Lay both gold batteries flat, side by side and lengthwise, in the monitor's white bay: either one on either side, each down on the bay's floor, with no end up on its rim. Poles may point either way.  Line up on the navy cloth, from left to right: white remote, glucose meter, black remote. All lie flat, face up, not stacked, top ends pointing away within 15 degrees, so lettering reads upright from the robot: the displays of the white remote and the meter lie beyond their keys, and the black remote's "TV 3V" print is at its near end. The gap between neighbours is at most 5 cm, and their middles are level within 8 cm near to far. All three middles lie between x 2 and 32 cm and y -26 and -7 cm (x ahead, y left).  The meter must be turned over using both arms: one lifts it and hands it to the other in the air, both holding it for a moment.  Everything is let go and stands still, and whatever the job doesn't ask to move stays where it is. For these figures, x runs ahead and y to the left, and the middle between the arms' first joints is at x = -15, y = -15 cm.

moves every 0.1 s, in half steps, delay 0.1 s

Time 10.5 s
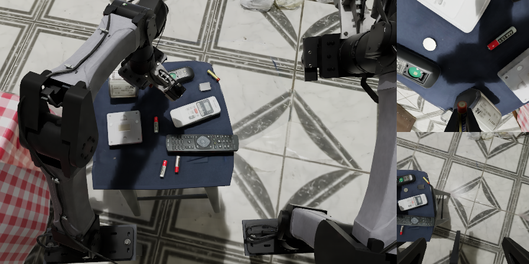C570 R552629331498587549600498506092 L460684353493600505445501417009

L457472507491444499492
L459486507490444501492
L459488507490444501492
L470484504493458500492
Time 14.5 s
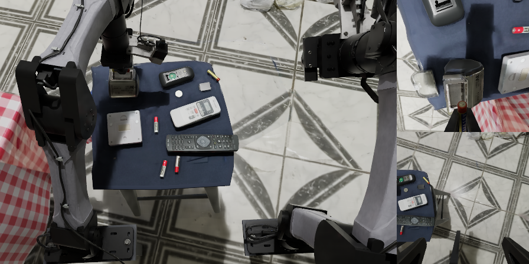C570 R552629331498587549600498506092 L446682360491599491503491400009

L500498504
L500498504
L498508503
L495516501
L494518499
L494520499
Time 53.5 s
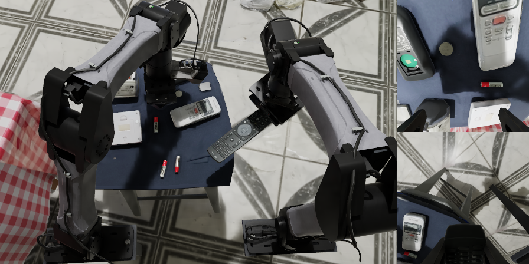C570 R535679326500600504565503424042 L471689346488599495519498402086

R535470520501464491490 L580490493521476487500
R526478515501472491490 L563482504520480489500
R523482513500474493490 L554486506519482488500
R520482514500478493490 L547488506518484489500
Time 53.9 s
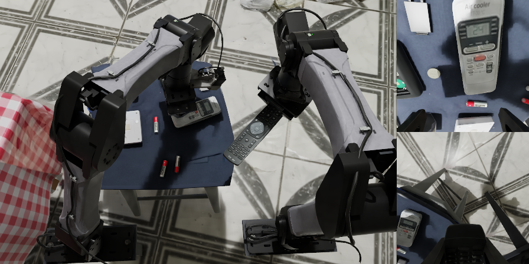C570 R539676328502600505575502434042 L480691343489599498526501404086

R521480516500480493490 L548492505515486490500
R518482517501484494490 L547492502515488490500
R515484513501486494490 L543492506512490491500
R514486512501488494490 L537494508512490491500
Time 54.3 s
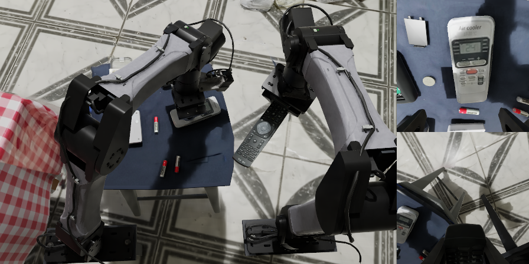C570 R541675329502600505581501441042 L485692341490599500531503405086

R513486514501490494490 L533494510510492490500
R513486514501492494490 L533496510509492492500
R514486515501492494490 L534498508509494492500
R513486514500494496490 L534500508509494492500
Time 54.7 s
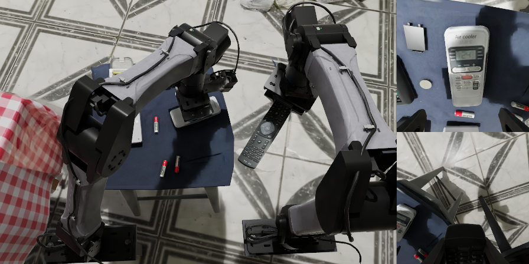C570 R542674329503600505583500445042 L487692340490600500534504406086

R511488513500496496490 L531500511509496492500
R509490512 L524500514509496492500
R507492511 L520500514508498493500
R507492511 L520500514508498493500
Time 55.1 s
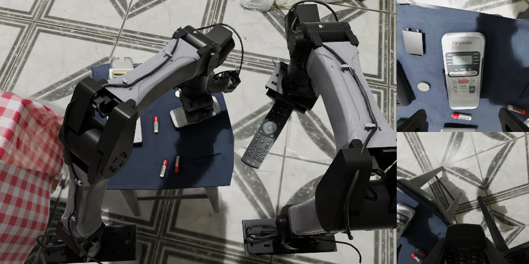C570 R543674329503600505584500446042 L488692340491600501535504406086

R505492512 L518500513507498492500
R506492510 L518500513507498492500
R504494505 L515500511506500494500
L512498507
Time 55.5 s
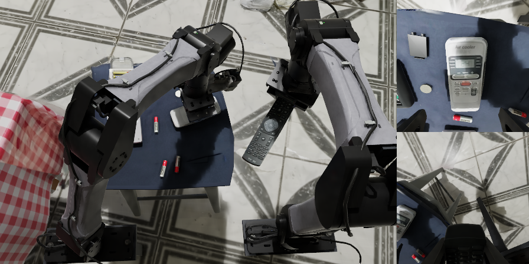C570 R543673331505600506584499446042 L490692341493600504535506407086

L507498504
hold
hold
hold
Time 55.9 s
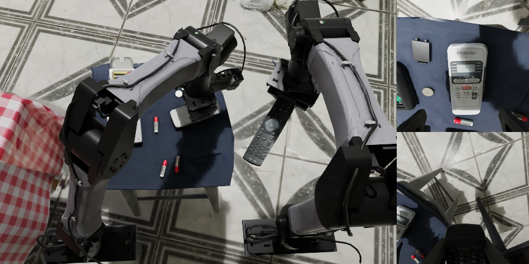C570 R543673331505600505584499446042 L491692341494600505535507407086

hold
L498518496
L499534495
L497534494
L504528498
L508524502
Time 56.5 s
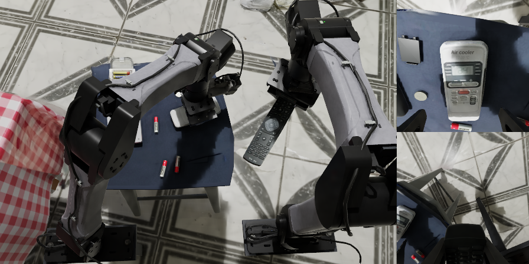C570 R543673331505600505584499446042 L490696340493600504535506407086

L506528501
L503530499
L502522501
L502520501
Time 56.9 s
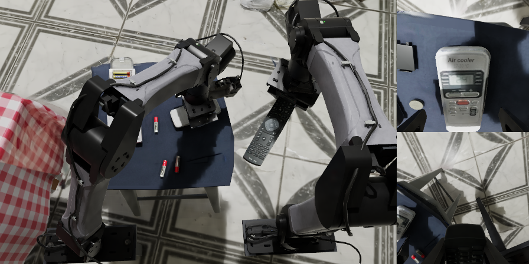C570 R543673331505600505584499446042 L490700340493600504535506407086

L502518501
L501518498
L502518501
L503518502
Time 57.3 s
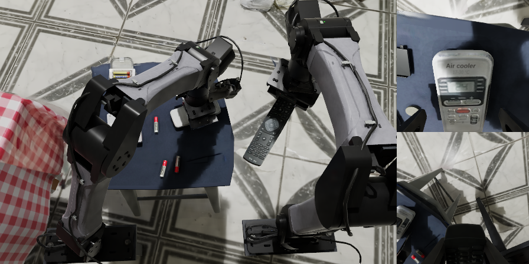C570 R543673331505600505584499446042 L490702341494600505535507407086

L503516502
L502514501
L500508500
L501506498
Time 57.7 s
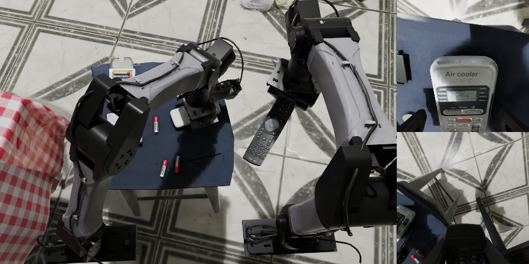C570 R543673331505600505584499446042 L491704341494600505535507407086

L499506497
L499504497
L498504496
L498504496
L499504497
hold
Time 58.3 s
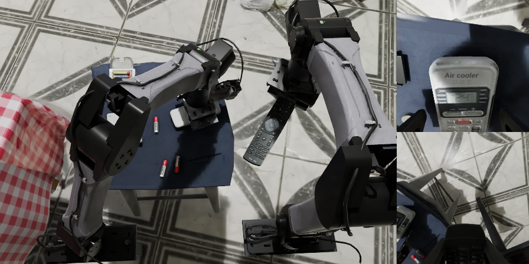C570 R543673331505600505584499446042 L491704341494600505535507407086

hold
hold
hold
hold
L500498500500498500460
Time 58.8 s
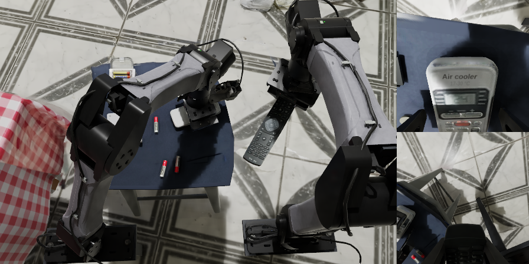C570 R543673331505600505584499446042 L491705341493600504535506407086

L500498500500500500460
L500498500500500500465
L500498500500500500480
L500498500500500500480
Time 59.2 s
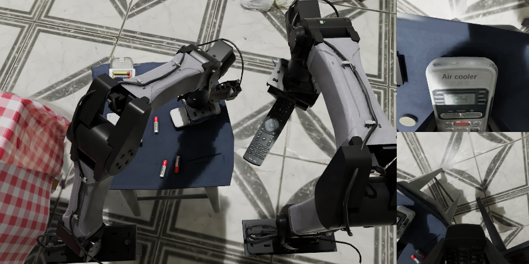C570 R543673331505600505584499446042 L491705341493600504535506407052

L500498500500500500480
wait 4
L500486500
L500472500
L498444499500496500490
L498416499501492498490
L490418494504478498490
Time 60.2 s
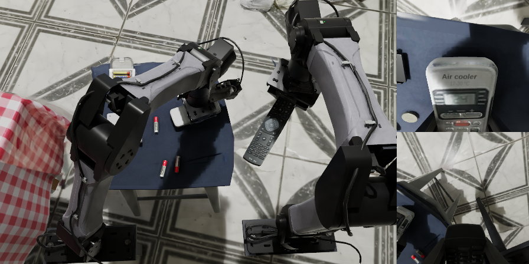C570 R543673331505600505584499446042 L491701341493600504536506407052

L480428486504462498490
L473440482505452496490
L472448481506446494490
L468460479506442494490
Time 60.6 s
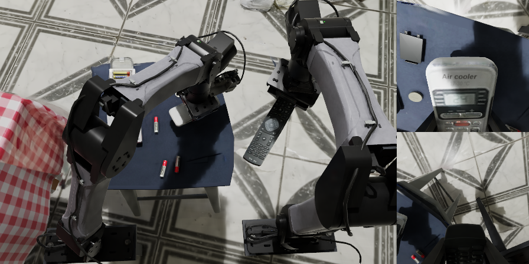C570 R543673331505600505584499446042 L489697339493600503553507415052

L468468479506442494490
L470470485507440492490
L473470491509440492490
L476470498512438491490
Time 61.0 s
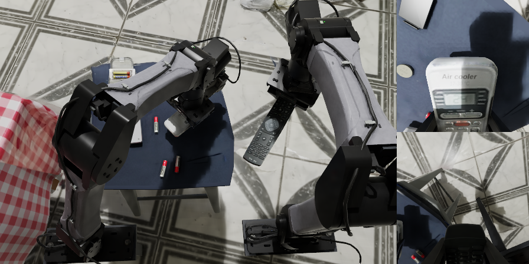C570 R543673331505600505584499446042 L485697334491600500573507432052

L477470500513438489490
L478470501513438489490
L477470503514438487490
L478472501514438487490
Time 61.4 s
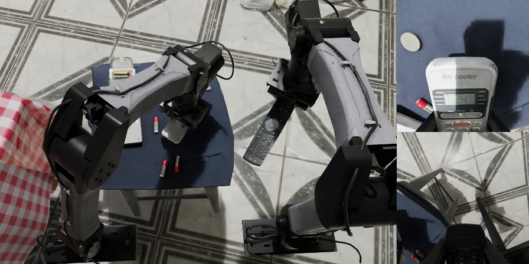C570 R543673331505600505584499446042 L481697332491600500589508455052

L477474500514438487490
L478474501514438487490
L478476501514438487490
L485482503513446489490
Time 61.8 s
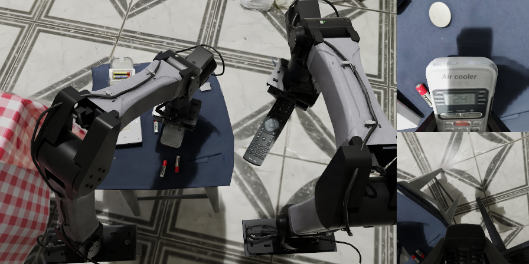C570 R543673331505600505584499446042 L477698329492600500598508482052

L486486504513452489490
L492496507512468491490
L493502508510480490490
L497494512510488490490
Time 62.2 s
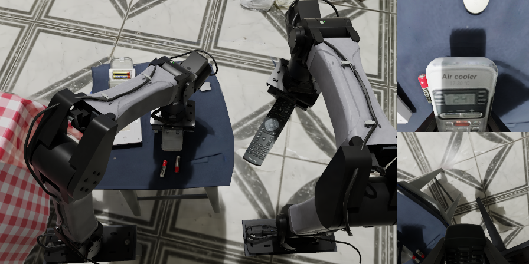C570 R543673331505600505584499446042 L475701327492600500600508499052

L498494515510492490490
L501494514509494492490
L500496512509494492490
L500498512508496493490
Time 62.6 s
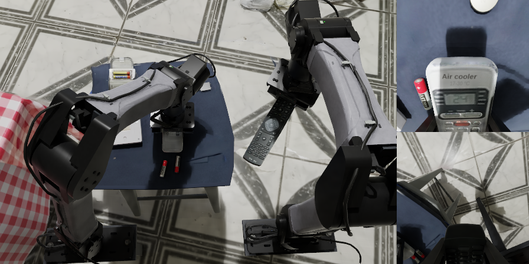C570 R543673331505600505584499446042 L475703327493600502600507501052

L499502513507496492490
L501498514506496494490
L500500512506496494490
L498504511505496496490
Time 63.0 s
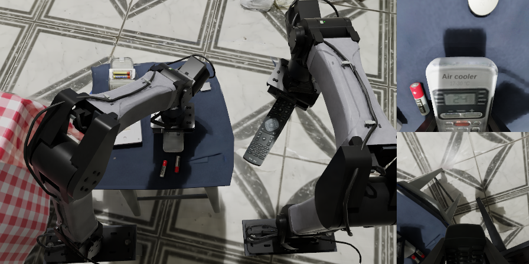C570 R543673331505600505584499446042 L475704328494600503600506501052

L498504508
L496502507
L496502507
L494500506
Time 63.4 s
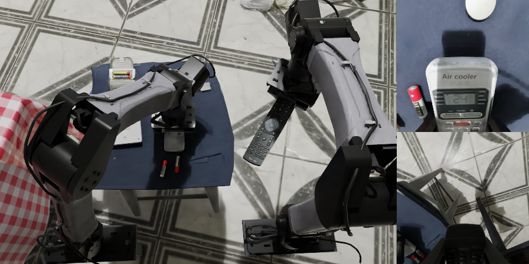C570 R543673331505600505584499446042 L475704329495600504600505502052

L495500504
L495500504
L495500504
L495500504
hold
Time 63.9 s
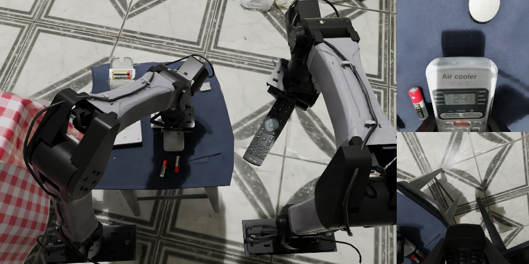C570 R543673331505600505584499446042 L475705329495600504600505503052

hold
hold
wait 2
L499498502500500500515
L500496500500500500515
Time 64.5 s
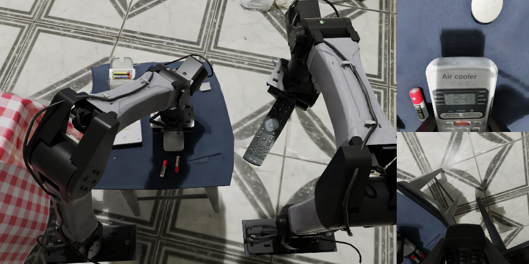C570 R543673331505600505584499446042 L475705329495600504600504503054

L500498500500500500513
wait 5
L501480498
L501464498
R481512505502492501490 L498436499
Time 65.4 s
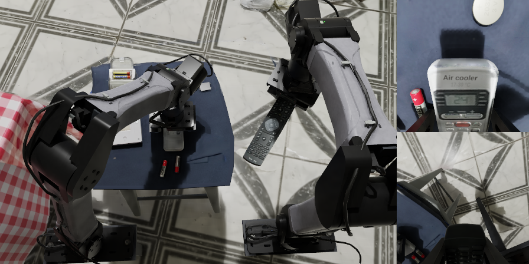C570 R543673331505600505584499446042 L474704329495600504600505504066

R463524509502482501490 L499406502
R455532511501478503490 L497396501
R438548508496470502490 L481396496
R431558508496466502490 L465404489
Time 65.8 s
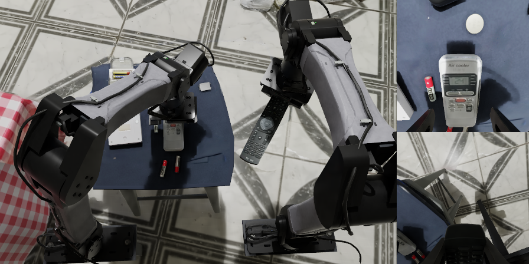C570 R538675333504600507588500453042 L476692331497600507600503504066

R426558508496464502490 L458412485494502503500
R422558511498462503490 L453410485495504504500
R421558512500462504490 L452408484496506502500
R425558510498464503490 L450412483496508502500
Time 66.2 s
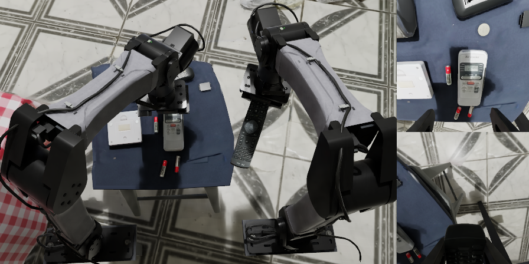C570 R527682335502600507596500470042 L470680331496600506600503507066

R423560509497462505490 L462436485496508502500
R423560509497462505490 L478460485495508501500
R426558508500462504490 L490480485495508501500
R431556508500464504490 L494484490497508501500
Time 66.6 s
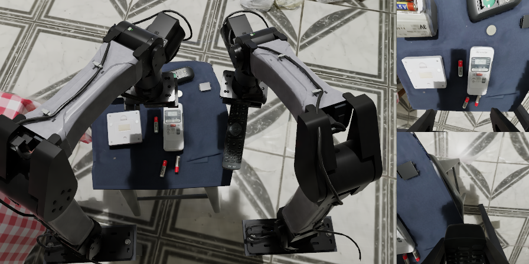C570 R516690337499600505599501488042 L466674330496600505600504506066

R440552507500470504490 L497484494497506501500
R456544505500476504490 L499484495
R472540500501484503490 L498486496
R484538495501490503490 L499492497
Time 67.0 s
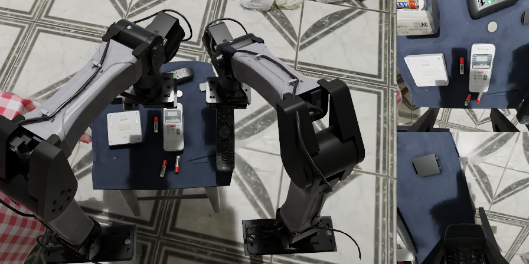C570 R509696339497600506600503500042 L465672330495600505600505504066

R491534488499494502490 L499496497
R494540483496494500490
R493538484496494500490
R493536484496494500490
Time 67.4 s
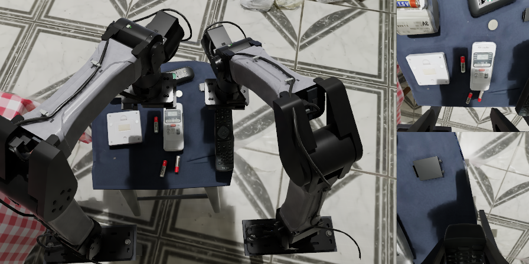C570 R509699339497600506600503501042 L465672329495600504600505503066

R495536485496494500490
R492536486
R493532484
R493532484
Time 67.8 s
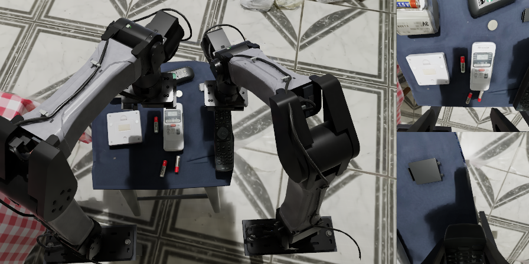C570 R509702340496600507600503501042 L465672329495600504600505503066

R495530485
R494526483
R495524481496496500490
R495520481
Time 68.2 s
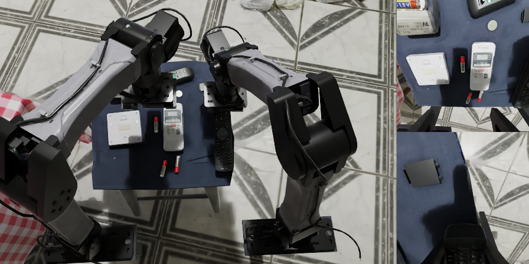C570 R508704340496600507600504501042 L465672329495600504600505503066

R495518481496496500490
R495518481496496500490
R496518479496496500490
R496514484
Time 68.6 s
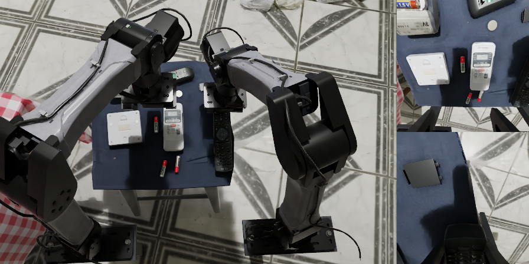C570 R508705339496600507600504502042 L465672329495600504600505503066

R499508490
R499504497
hold
hold
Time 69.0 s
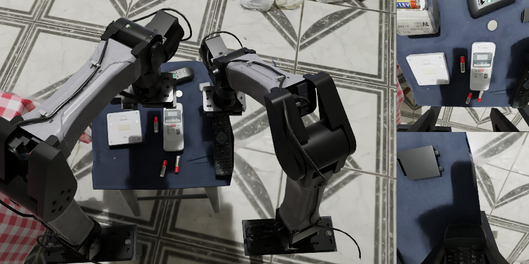C570 R508706338496600505600504503042 L465672329495600504600505503066

hold
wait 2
R500500500498500499515
R500500500498500499515
R500500500500500500512
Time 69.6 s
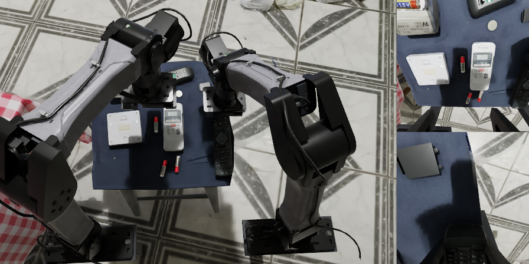C570 R508706338496600505600504503055 L465672329495600504600505503066

hold
R501496503
R501496503
hold
R499496502
R499478502 L501498498502500492500
R499460502 L502496497504500486500
R498432503 L502496492504498477500
R497402505502496501500 L501502487503498471500
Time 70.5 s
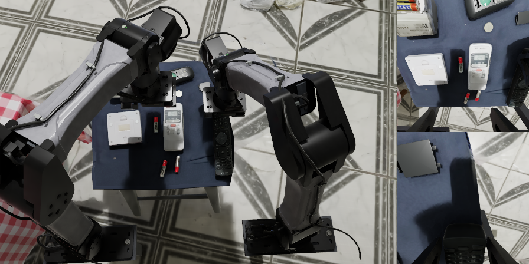C570 R508705338497600504600503503055 L465669329501600507600499505066

R496384507503496502500 L505506484500498468500
R488390505504480500500 L511504485502500460500
R482406503503466502500 L515500486505500452500
R477434500502454501500 L518498485508500447500
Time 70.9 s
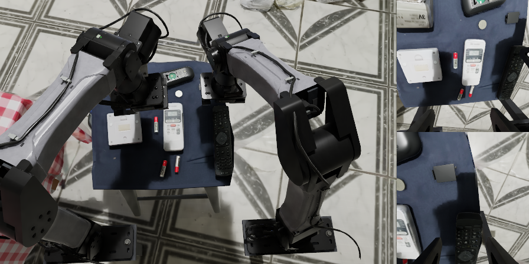C570 R505691342495600508599505510055 L464669326517598509598482509066

R476452502502450501500 L522494485509502445500
R474468506503446502500 L526492487510502443500
R471480511503446502500 L529492489511502441500
R467492513503444502500 L529490489512502440500
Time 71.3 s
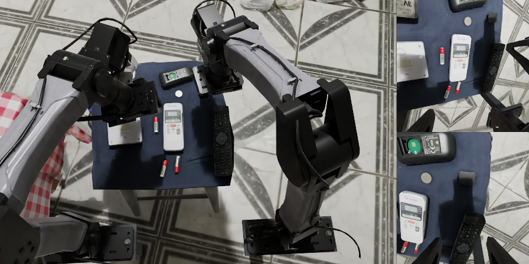C570 R501685344491599510594505534055 L464668322541590514590457512066

R465498517502444501500 L529486489512504440500
R465498517503444502500 L528482491513504438500
R464496518505444503500 L528480491513504438500
R464494518505444503500 L527480490513504438500
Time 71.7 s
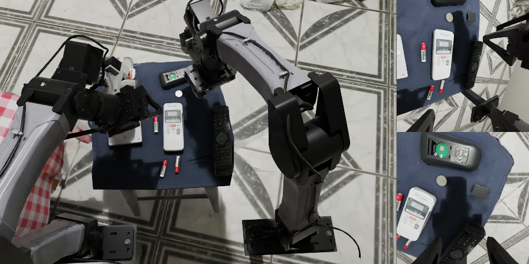C570 R497686347488599509581505558055 L465667319563575519574434513066

R463494520505442503500 L527476490514502436500
R463494520505442503500 L527472490514500436500
R462496517505442503500 L525470489514500436500
R463496516504444505500 L522466490515500435500
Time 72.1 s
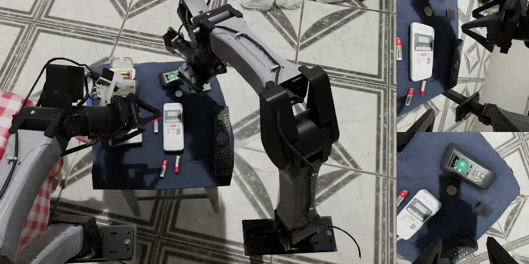C570 R492686352484598510563502578055 L467666316580555525554416511066

R462496515502444504500 L519464490515500435500
R464496514502444504500 L518462489516502436500
R464498514502442504500 L516456488518502437500
R464498510502442504500 L513452489518502437500
